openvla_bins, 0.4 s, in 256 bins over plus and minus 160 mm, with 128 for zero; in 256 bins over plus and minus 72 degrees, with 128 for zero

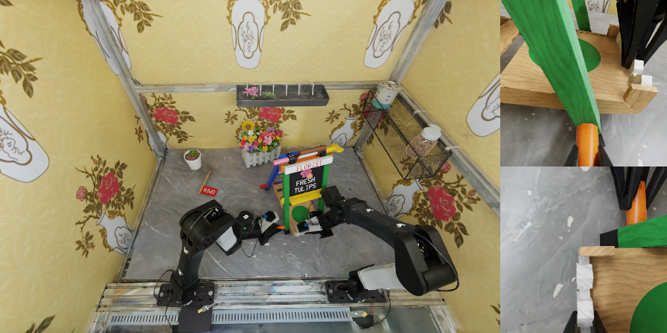R 234 266 853, -49 55 67, -26 -83 49, 12. L 118 264 882, 92 1 39, 28 68 -68, 16. Camera 889, -1 -65 -76

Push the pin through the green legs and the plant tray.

128 126 127 128 128 128 47 128 127 129 128 128 128 1
